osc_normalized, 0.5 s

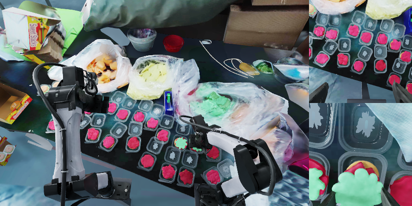R 251 -170 55, 20 -4 -98, 1 -100 4, 60. L 268 301 362, 47 -1 -88, -1 -100 0, 92. Camera -109 37 975, 55 4 -83, 7 -100 0

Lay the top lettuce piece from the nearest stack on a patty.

[-0.001, -0.003, -0.032, 0.000, 0.000, 0.000, -0.25, 0.000, 0.000, 0.000, 0.000, 0.000, 0.000, -1.00]
